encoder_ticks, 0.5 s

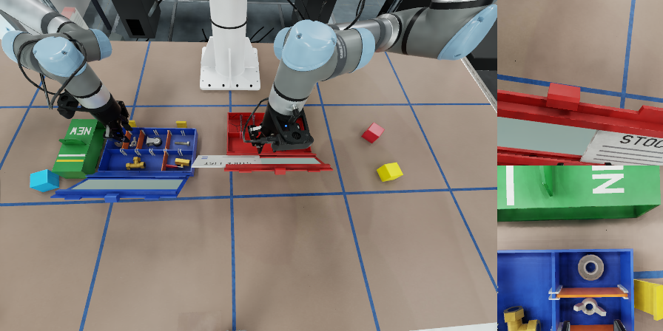R joints 37 -84 112 -79 114 154, 382 -361 74, -1 0 -100, -100 4 1, 45. L joints -40 -134 -96 -88 -116 -70, 512 102 184, 7 -11 -99, 12 -99 12, 42. Camera 803 7 704, -41 7 -91, 5 100 5
2468,1087,3318,1144,3347,3803,45,1587,527,959,1050,725,1250,42

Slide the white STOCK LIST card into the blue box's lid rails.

2468,1087,3318,1144,3347,3803,44,1503,453,981,1259,622,1047,42
